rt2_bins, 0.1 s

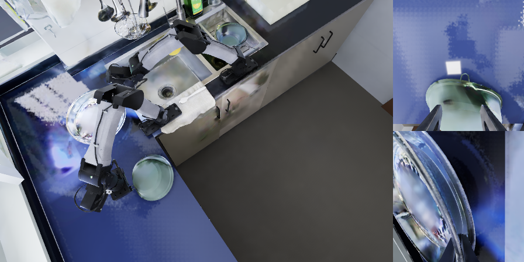R 161 346 51, 10 59 -80, -18 -78 -59, 8. L -203 501 97, 0 -1 -100, 100 -8 0, 48. Camera -511 305 1006, 34 -16 -93, -57 -82 -6

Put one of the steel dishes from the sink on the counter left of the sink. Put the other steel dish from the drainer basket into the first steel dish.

0 128 128 127 128 128 128 255 128 128 128 128 128 128 119
